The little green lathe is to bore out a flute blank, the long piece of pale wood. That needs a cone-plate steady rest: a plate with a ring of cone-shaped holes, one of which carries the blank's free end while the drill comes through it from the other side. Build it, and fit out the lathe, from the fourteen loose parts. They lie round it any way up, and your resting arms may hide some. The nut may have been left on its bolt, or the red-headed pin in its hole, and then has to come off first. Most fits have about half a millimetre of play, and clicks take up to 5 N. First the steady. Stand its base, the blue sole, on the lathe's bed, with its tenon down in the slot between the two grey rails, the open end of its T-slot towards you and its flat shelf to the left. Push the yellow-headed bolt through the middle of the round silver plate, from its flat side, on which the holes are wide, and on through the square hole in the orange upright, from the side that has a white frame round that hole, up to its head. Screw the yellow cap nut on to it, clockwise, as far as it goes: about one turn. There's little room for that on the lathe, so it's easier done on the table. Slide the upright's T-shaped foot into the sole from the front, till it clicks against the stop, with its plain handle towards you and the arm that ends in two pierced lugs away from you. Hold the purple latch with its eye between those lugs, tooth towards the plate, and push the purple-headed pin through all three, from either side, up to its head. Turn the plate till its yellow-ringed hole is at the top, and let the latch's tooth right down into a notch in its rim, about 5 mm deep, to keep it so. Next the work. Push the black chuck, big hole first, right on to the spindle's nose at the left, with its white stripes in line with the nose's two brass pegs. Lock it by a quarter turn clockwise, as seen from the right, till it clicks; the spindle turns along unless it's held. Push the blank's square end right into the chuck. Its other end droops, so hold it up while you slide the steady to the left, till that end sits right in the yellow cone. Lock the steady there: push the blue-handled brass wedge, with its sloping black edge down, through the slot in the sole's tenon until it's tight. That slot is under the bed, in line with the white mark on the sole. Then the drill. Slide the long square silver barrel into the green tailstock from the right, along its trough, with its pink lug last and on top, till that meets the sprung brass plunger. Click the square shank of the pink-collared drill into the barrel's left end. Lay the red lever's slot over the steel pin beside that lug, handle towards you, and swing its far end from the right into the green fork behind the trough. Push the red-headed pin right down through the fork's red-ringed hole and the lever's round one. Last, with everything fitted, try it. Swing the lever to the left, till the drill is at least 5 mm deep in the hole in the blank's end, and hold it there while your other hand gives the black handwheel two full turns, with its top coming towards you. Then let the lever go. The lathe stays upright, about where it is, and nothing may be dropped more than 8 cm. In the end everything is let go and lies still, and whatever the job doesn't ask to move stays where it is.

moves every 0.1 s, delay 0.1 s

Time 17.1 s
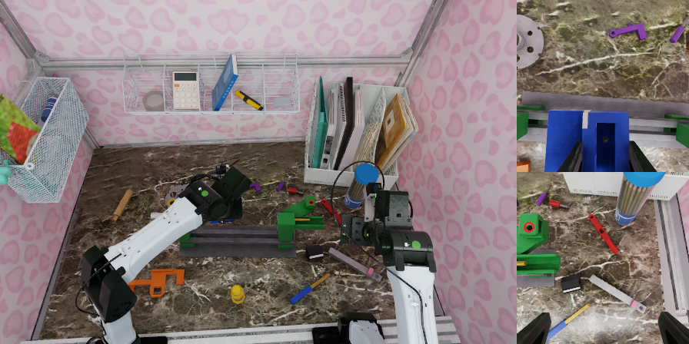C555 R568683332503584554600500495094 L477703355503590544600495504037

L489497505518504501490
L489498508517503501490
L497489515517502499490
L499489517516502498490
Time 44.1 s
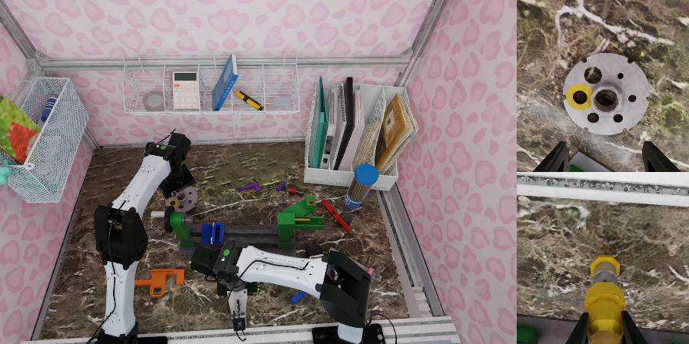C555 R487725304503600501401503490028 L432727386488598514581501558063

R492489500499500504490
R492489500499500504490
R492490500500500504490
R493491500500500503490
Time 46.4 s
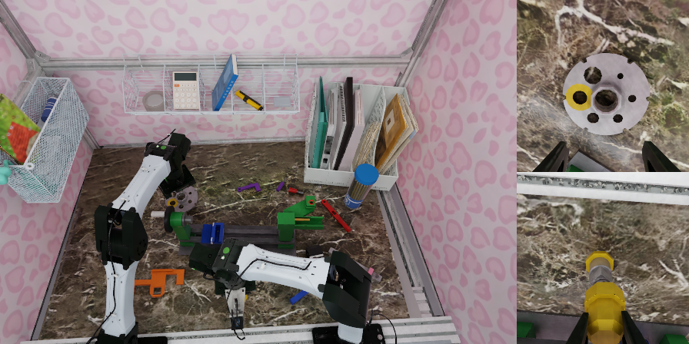C555 R485722305500600501401500490028 L432727386488598515581501558063

R502497500 L496538506
R503496499 L495533505
R504495499 L494526506
R504495499 L495518504
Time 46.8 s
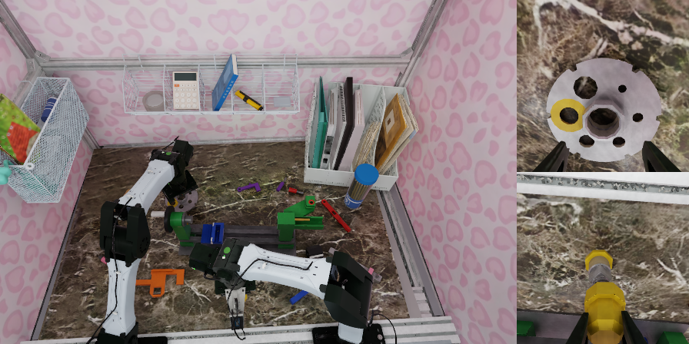C555 R485722305499600501401499490028 L432738388488598514581502558063

R504492499 L495517503
R504490499 L495518501
R505491498 L495516499
R505491498 L495514497
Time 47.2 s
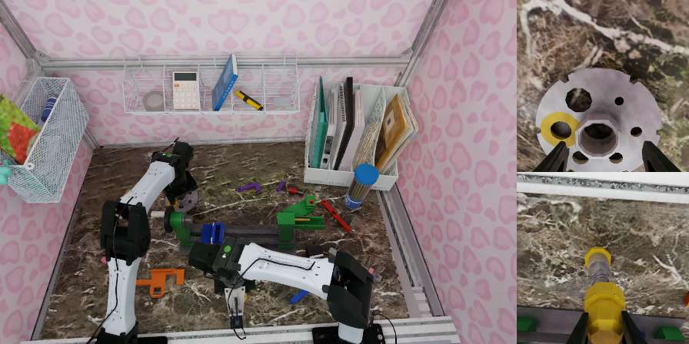C555 R484719305498600502401498490028 L431741390488598516581500558063

R507492498499500497490 L495510497
R507492498498500497490 L495508496
R507492497498500497490 L495508496
R507492497498500497490 L495508495
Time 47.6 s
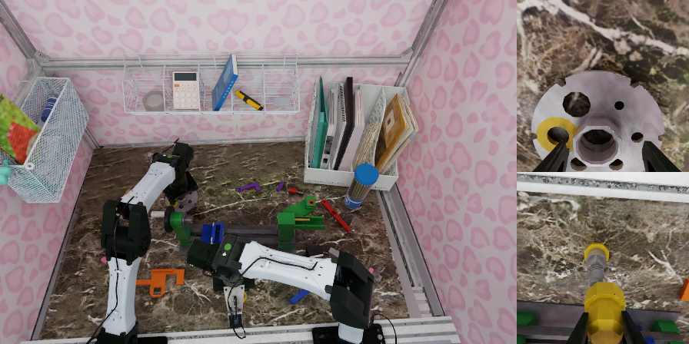C555 R484716305497600502401497490028 L431742390488598516581500558063

R507492497499500497490 L496506496
R507495498499500497490 L498504497
R508498498499500497490 L500502499
R508500498499500496490
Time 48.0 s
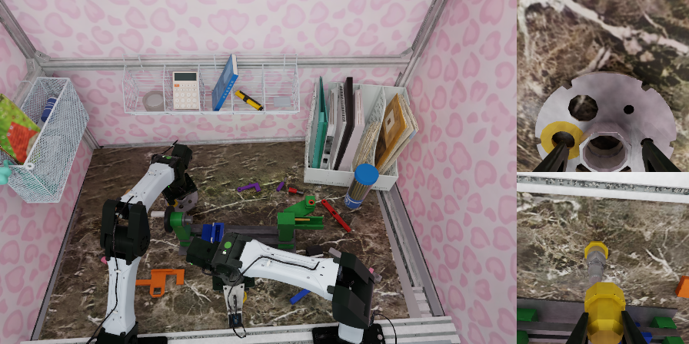C555 R484714305497600501401497490028 L430743389488598514581501558063

R507500498499500497490
R506500498499500497490
R506500498499500497490
R505500499
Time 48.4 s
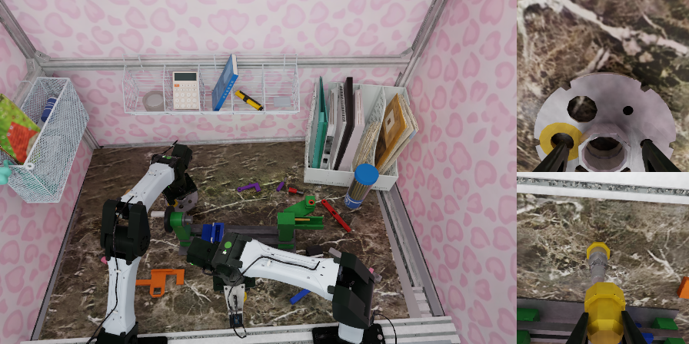C555 R484714305498600501401498490028 L430743389488598515581501558063

R504500499
R502501500
hold
hold
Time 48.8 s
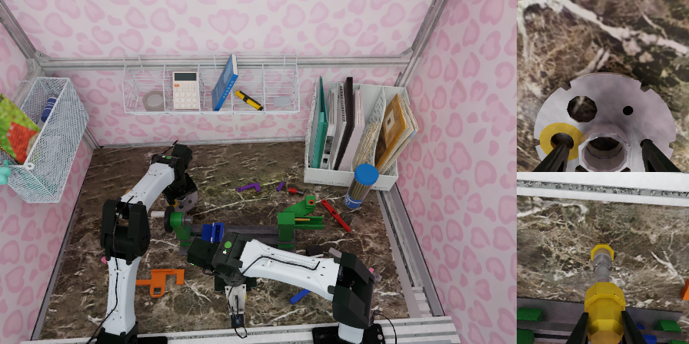C555 R486714304500600500401500490028 L430743389488598515581501558063

hold
L501500499500500499460
L501500499500500499460
L500500498500500500460
